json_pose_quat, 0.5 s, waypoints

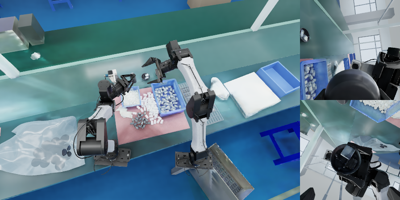R 380 68 257, -15 87 -47, -82 -37 -43, 92. L 373 144 220, 74 -67 -5, -7 -15 99, 59. Camera -151 32 940, 48 1 -88, 7 -100 2
{"right": {"position": [0.380, 0.068, 0.257], "rotation": [0.419, -0.774, 0.371, 0.297], "gripper": 0.092}, "left": {"position": [0.373, 0.144, 0.220], "rotation": [0.606, 0.683, 0.240, 0.330], "gripper": 0.059}}

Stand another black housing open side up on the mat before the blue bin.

{"right": {"position": [0.374, 0.066, 0.270], "rotation": [0.427, -0.765, 0.368, 0.313]}, "left": {"position": [0.360, 0.134, 0.240], "rotation": [0.626, 0.671, 0.180, 0.354], "gripper": 0.048}}
